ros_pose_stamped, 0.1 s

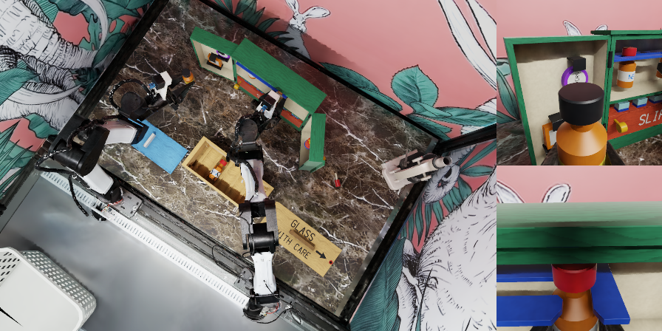R 554 -11 182, 100 -8 2, -8 -100 -1, 31. L 439 257 172, 91 -41 5, -41 -91 1, 31. Camera 203 -116 1229, 10 7 -99, 53 -85 0
right_pose: {position: {x: 0.5545, y: -0.0107, z: 0.1815}, orientation: {x: 0.698, y: -0.033, z: 0.715, w: 0.026}}
right_gripper: {position: 0.0313}
left_pose: {position: {x: 0.4385, y: 0.2567, z: 0.1720}, orientation: {x: 0.675, y: -0.141, z: 0.707, w: 0.153}}
left_gripper: {position: 0.0315}

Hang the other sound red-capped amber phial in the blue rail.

right_pose: {position: {x: 0.5536, y: 0.0030, z: 0.1808}, orientation: {x: 0.699, y: -0.028, z: 0.714, w: 0.027}}
right_gripper: {position: 0.0212}
left_pose: {position: {x: 0.4386, y: 0.2566, z: 0.1721}, orientation: {x: 0.675, y: -0.141, z: 0.708, w: 0.153}}
left_gripper: {position: 0.0212}
